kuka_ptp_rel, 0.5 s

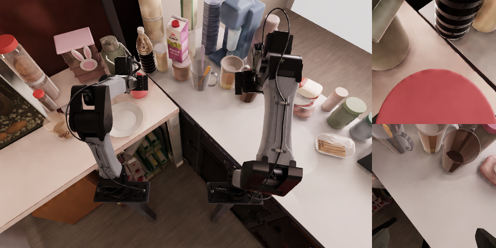R joints -9 74 93 -78 -5 -10, 283 -252 297, 51 0 -86, 3 -100 2, 92. L joints -1 108 69 -9 -1 0, 491 214 77, 67 0 -74, 0 -100 0, 91. Camera -190 -46 849, 51 2 -86, 1 -100 -1

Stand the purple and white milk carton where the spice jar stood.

R: PTP_REL {A1 26.14, A2 -2.40, A3 -28.22, A4 39.23, A5 19.93, A6 20.34}
L: PTP_REL {A1 -3.77, A2 -7.05, A3 5.80, A4 -2.16, A5 5.88, A6 1.92}
L: GRIP(92.2)
